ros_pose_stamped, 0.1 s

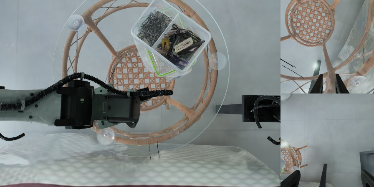R 271 -442 317, 48 0 -88, 1 -100 0, 94. L 2 83 53, 4 -18 -98, -95 -31 2, 19. Camera -9 4 704, 7 2 -100, 1 -100 -2
right_pose: {position: {x: 0.2713, y: -0.4419, z: 0.3175}, orientation: {x: -0.969, y: -0.005, z: -0.248, w: 0.000}}
right_gripper: {position: 0.0939}
left_pose: {position: {x: 0.0024, y: 0.0833, z: 0.0527}, orientation: {x: 0.807, y: -0.583, z: 0.069, w: 0.061}}
left_gripper: {position: 0.0191}

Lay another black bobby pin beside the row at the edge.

right_pose: {position: {x: 0.2711, y: -0.4418, z: 0.3176}, orientation: {x: -0.969, y: -0.005, z: -0.249, w: 0.000}}
right_gripper: {position: 0.0940}
left_pose: {position: {x: 0.0538, y: 0.1013, z: 0.0622}, orientation: {x: 0.930, y: -0.329, z: 0.140, w: 0.085}}
left_gripper: {position: 0.0202}
